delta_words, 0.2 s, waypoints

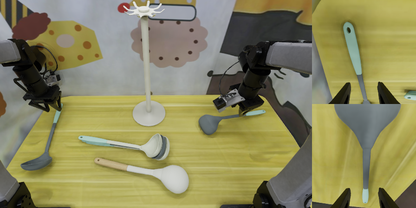R 312 469 393, 7 100 5, -28 -2 96, 44. L -407 486 412, 3 100 -4, 100 -3 2, 44. Camera 552, 0 75 67, 100 0 0

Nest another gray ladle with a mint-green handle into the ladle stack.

R right 0 tipaway 0 open 1 L left 13 down 1 away 7 tipaway 1 ccw 6 open 1
